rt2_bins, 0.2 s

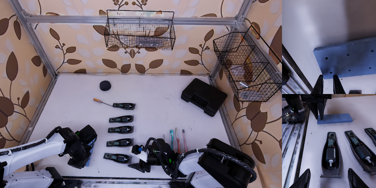R 122 -26 54, 13 89 -43, 99 -15 -2, 59. L 111 203 30, -4 0 -100, 96 -28 -4, 13. Camera -146 -72 862, 64 1 -77, 1 -100 0

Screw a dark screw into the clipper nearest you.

0 129 128 128 128 128 128 89 128 128 128 129 129 128 219
